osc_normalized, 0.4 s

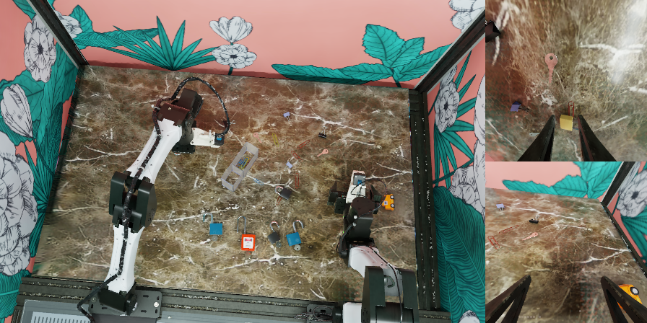R 375 -326 61, 85 -12 -52, -8 -99 11, 97. L 477 181 37, 6 -1 -100, -100 0 -6, 32. Camera 61 -17 1226, 30 2 -95, 8 -100 0

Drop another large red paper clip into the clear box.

[0.000, 0.000, 0.000, 0.000, 0.000, 0.000, -1.00, -0.026, 0.007, -0.111, 0.018, 0.049, 0.000, 0.33]
